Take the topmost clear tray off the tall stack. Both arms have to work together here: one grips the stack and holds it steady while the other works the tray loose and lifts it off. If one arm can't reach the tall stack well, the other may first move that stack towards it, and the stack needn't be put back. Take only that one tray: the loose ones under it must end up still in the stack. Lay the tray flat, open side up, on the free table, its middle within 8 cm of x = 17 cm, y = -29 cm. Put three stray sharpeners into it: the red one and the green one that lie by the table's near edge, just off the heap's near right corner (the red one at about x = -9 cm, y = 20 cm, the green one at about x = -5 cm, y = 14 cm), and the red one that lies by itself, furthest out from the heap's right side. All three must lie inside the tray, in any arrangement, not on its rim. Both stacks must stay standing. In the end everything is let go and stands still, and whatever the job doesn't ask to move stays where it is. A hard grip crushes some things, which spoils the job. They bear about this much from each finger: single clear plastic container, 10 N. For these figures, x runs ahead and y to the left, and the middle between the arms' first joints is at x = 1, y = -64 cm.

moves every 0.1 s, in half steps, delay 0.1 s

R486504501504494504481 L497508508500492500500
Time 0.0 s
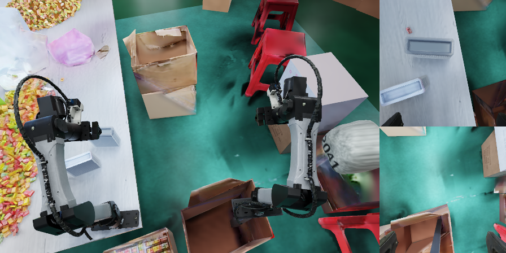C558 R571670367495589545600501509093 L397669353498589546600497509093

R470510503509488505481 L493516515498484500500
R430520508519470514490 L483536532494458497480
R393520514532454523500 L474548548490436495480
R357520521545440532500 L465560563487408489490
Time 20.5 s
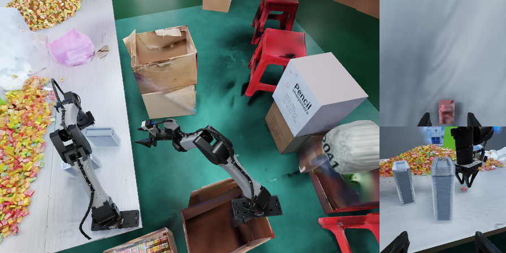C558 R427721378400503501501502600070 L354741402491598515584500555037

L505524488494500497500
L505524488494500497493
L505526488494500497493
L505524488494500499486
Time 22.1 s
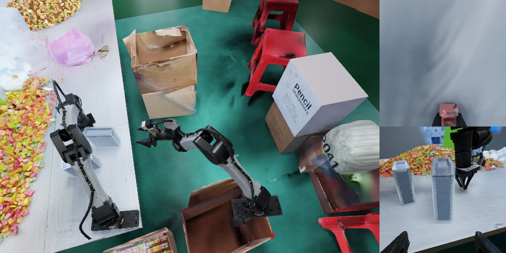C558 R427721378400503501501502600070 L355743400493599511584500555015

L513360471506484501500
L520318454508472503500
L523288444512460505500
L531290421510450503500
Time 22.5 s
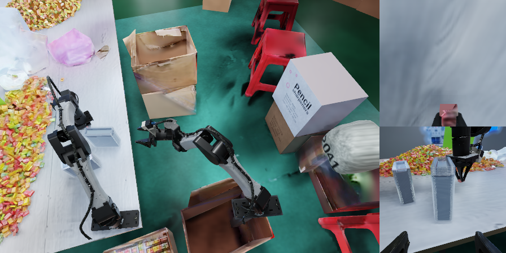C558 R427721378400503501501502600070 L357727395493599511579499562015

L539310400506444501500
L549344375502440498500
L556368360500438496500
L562400342499436494500
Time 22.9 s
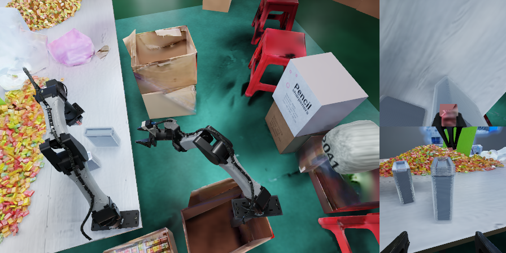C558 R427721378400503501501502600070 L364701381490599512560496580015

L564422336501436494500
L563456332501436494500
L559480334503434494500
L558518344503434494500
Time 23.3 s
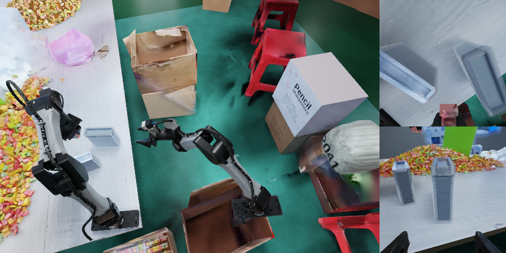C558 R427721378400503501501502600070 L374693354492599508535495594015

L555544355503436494500
L549572375505436493500
L543592392505438493500
L534612413505442493500
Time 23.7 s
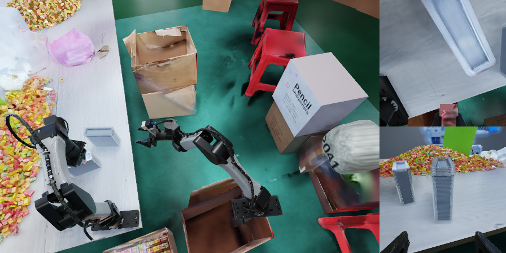C558 R427721378400503501501502600070 L384704330496600502506498600015

L530624427505446493500
L521626446504456496500
L515622461502466496500
L504590482504478500500
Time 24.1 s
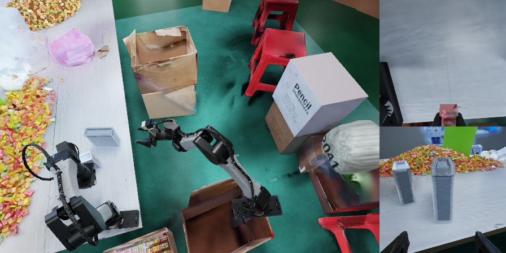C558 R427721378400503501501502600070 L390726317502600497484503599015

L497564494506486503500
L492530505507490505500
L494514505507492505500
L498506502504494504500
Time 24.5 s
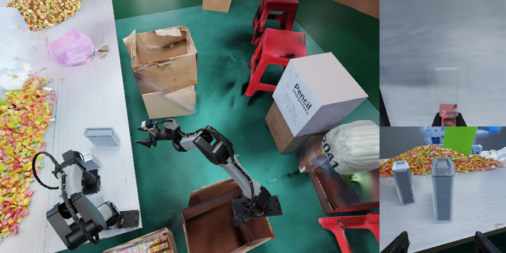C558 R427721378400503501501502600070 L389734316502600499480502598015

L502504496
L503504492
L505504490
L505502491
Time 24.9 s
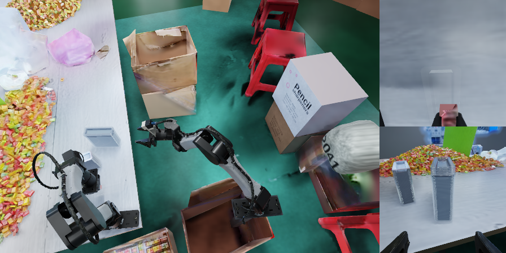C558 R427721378400503501501502600070 L389734316502600499479501598015

L502498496
hold
hold
hold
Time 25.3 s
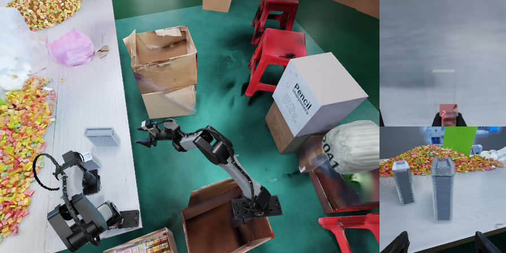C558 R427721378400503501501502600070 L389734316501600500477500597015

hold
L500504496
L500510496
L497520494498498500500
L496528496
L492532499
L492532501
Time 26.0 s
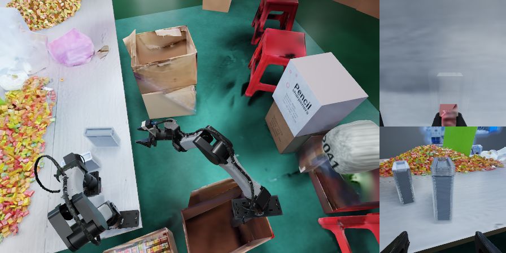C558 R427721378400503501501502600070 L390738314502600499476502597015

L490522505
L491514509
L491508509
L494506505
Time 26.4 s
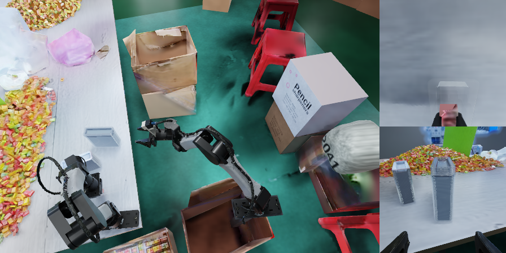C558 R427721378400503501501502600070 L390740314502600499475501597015

L496506502500502500514
L496504502500502500507
L496504502
hold
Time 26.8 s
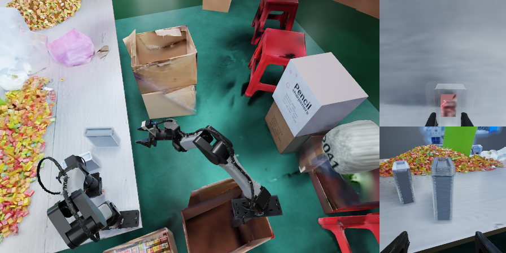C558 R427721378400503501501502600070 L389741315501600500474501597022

L496496500
L496490498
L477476488500498500500
L458464478500494500500
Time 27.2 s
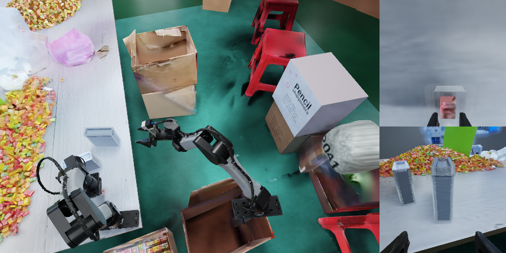C558 R427721378400503501501502600070 L388741314502600499474501597022

L420456463500488502500
L395456453500484502500
L378464441500480500513
L372472435498478500513
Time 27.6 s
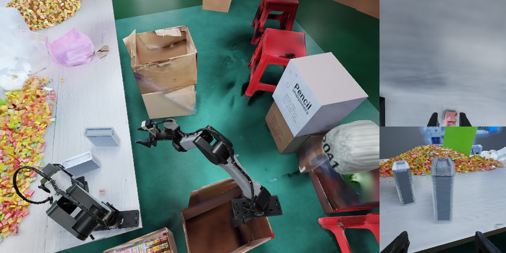C558 R427721378400503501501502600070 L373735306502600500458501591027

L368476434500476500508
L364480436500474502500
L362482434500472502500
L362484436500470502500
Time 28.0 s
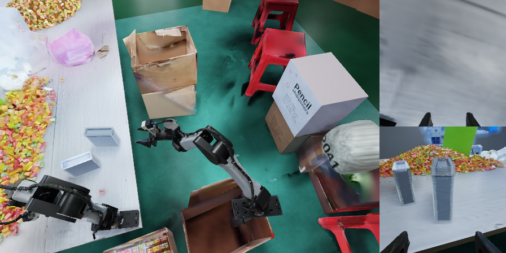C558 R427721378400503501501502600070 L350733294503600500440501580035

L362486434498468502500
L364488434498464502500
L366492434498462500500
L369494431500458498500
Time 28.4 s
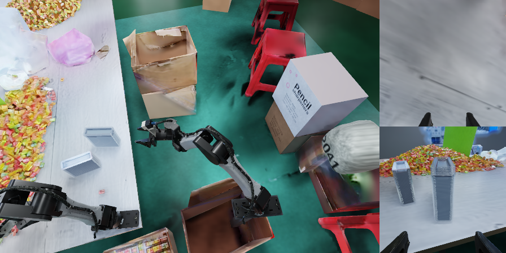C558 R427721378400503501501502600070 L326733283500600501427500568035

L371498431500458496500
L377502431500458496500
L390506438499466494500
L402508442499472492500
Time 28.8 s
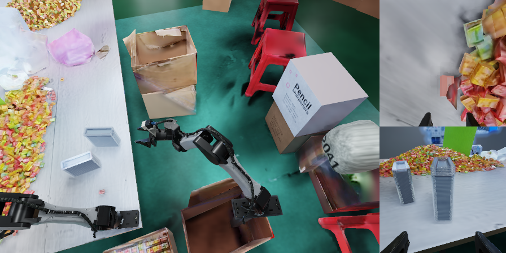C558 R427721378400503501501502600070 L301734271498600501415498552035

L436508460501482490500
L465508473501488490500
L503504490501492486500
L514500499501494488500
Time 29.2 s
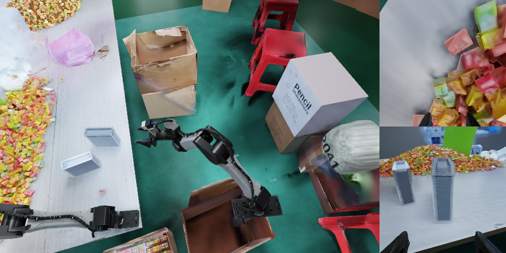C558 R427721378400503501501502600070 L290735264498600500411498546035

L516500503501496490500
L512502503499496494500
L504502502
hold
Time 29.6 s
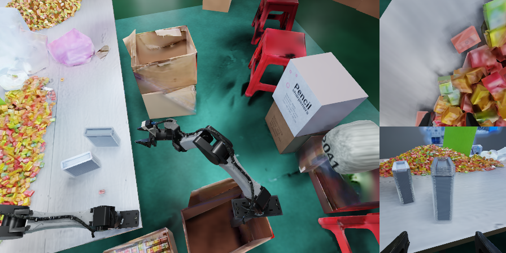C558 R427721378400503501501502600070 L291735265501600501411500545035

hold
hold
hold
hold
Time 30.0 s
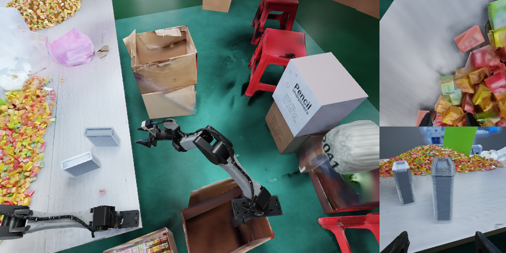C558 R427721378400503501501502600070 L292735265502600501410501544035

hold
hold
hold
L500504496500494500493
L499510490500488500493
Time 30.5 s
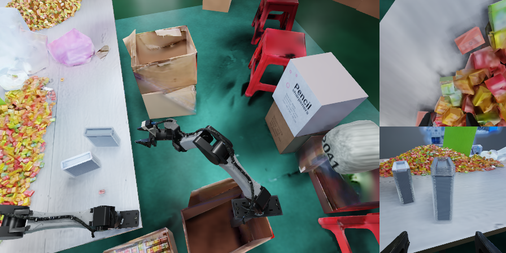C558 R427721378400503501501502600070 L292735264502600500410501543032

L499526484500480500495
L496542480500474500500
L498552480500476500500
L500558482500482500500
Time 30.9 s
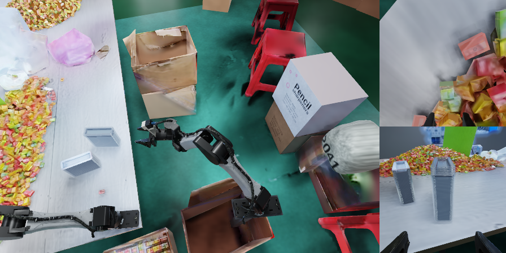C558 R427721378400503501501502600070 L291739263502600500406502535028

L499548488500488500500
L495532492500494502500
L493518493
L499512494
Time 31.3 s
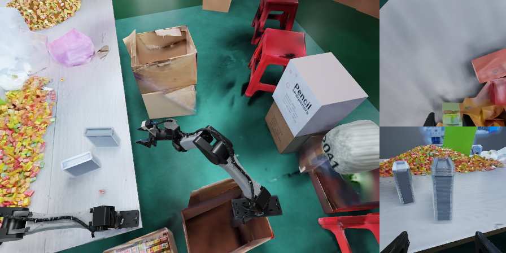C558 R427721378400503501501502600070 L291744262502600500405502531028

L503512494
L504512496
L504510496
L504506496
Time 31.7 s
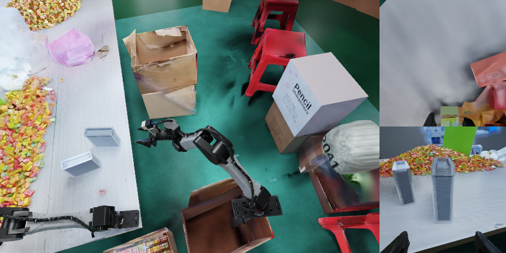C558 R427721378400503501501502600070 L291745262502600500405502531028

L502504496
hold
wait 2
L500500500500500500493
L502500500500500500493
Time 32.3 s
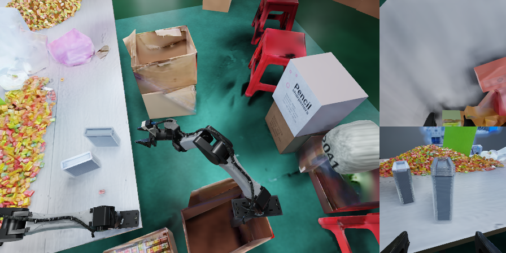C558 R427721378400503501501502600070 L291745262502600501405501531025

L502500500500500500486
L506500499500500498488
L508500499500500496492
L508500499500500496495
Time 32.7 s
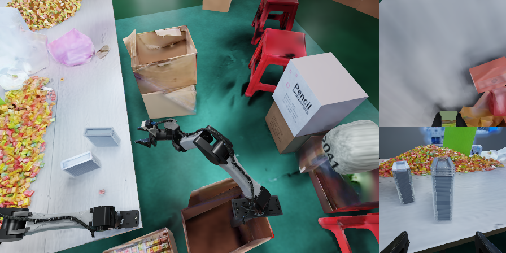C558 R427721378400503501501502600070 L290745262500600501405500530015

L508500499500500496495
L506500499500500496495
L508496497500500498504
L510492497
L514478495
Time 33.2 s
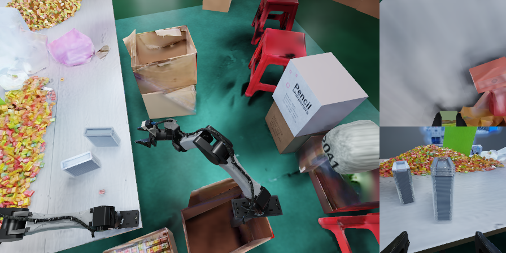C558 R427721378400503501501502600070 L291745262501600501405500530015

L515466491
L521440492
L524414494
L541398512499508506500
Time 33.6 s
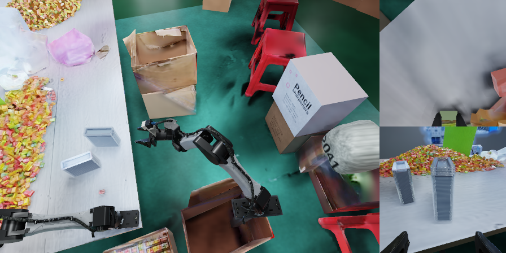C558 R427721378400503501501502600070 L295744260507600502404506528015

L557390531499514510500
L585406555499528512500
L591426570500538518500
L594452584500548520500
